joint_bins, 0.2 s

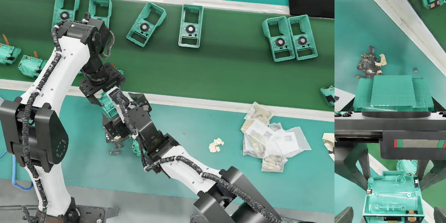R joints 48 99 47 28 2 1, 327 117 132, 64 65 -42, 71 -70 0, 93. L joints -7 121 107 -86 11 -51, 362 151 120, -19 -17 -97, 71 -71 -1, 72. Camera 66 -42 865, 33 2 -94, 9 -100 1

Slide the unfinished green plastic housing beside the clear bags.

128 133 131 130 128 128 255 128 128 128 128 128 128 178
